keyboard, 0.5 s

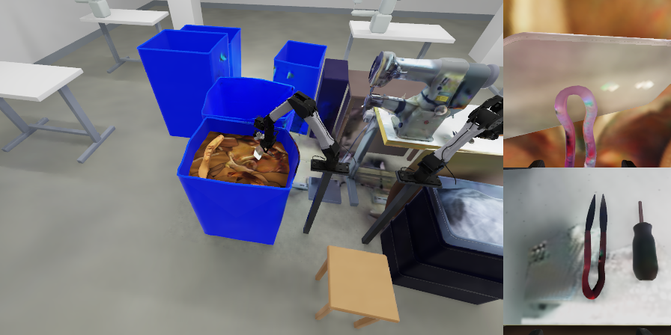R 1268 848 1002, 10 78 62, 98 2 -19, 59. L 100 1037 1093, -1 100 1, 59 0 81, 50. Camera 951, 0 74 67, 100 1 0

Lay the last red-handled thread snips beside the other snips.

L> d1 f14 s1
